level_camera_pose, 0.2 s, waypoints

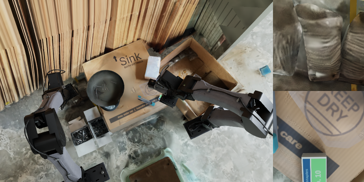R 137 996 237, -21 97 10, 41 -1 91, 60. L -358 1101 267, -10 96 25, 82 -6 57, 59. Camera 1243, 0 97 25, 100 0 0
R534749309479597510541499591060 L410775317490596525582494557059

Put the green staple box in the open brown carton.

R535755308482598508540500592059
